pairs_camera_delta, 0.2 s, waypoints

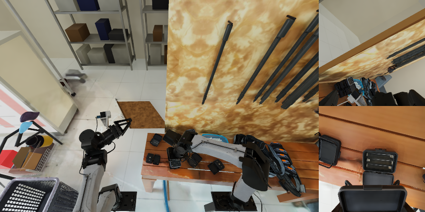R 89 302 744, -14 63 77, 98 -2 19, 61. L -152 82 633, 76 -53 39, 27 -30 -92, 87. Camera 854, -2 -67 -74

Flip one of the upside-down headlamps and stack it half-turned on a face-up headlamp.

R: position x=+8 y=+12 z=+5 rotation rx=-2.8 ry=+7.9 rz=-4.2 grip=-10 | L: position x=+0 y=+0 z=+0 rotation rx=+0.3 ry=+0.7 rz=+0.4 grip=+1
